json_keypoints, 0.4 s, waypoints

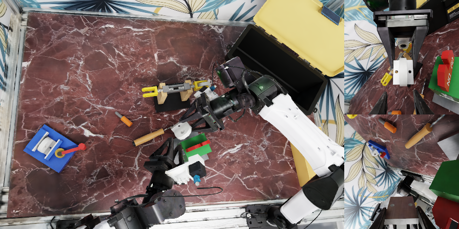R 289 29 190, -31 76 -57, -53 -64 -56, 40. L 227 72 202, 88 -39 -28, -48 -65 -59, 36. Camera 153 197 857, 23 -18 -96, -4 -98 17
{"right": {"points": [326.3, -61.8, 259.0, 304.4, 48.4, 207.0, 272.8, 9.9, 173.5]}, "left": {"points": [121.6, 118.6, 236.1, 213.3, 53.6, 185.5, 240.2, 90.2, 218.4]}}

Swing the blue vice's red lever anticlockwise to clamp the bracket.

{"right": {"points": [326.3, -61.7, 258.9, 293.8, 35.6, 195.9, 283.3, 22.8, 184.7]}, "left": {"points": [144.3, 105.9, 228.6, 235.3, 39.5, 178.8, 262.6, 75.9, 211.6]}}
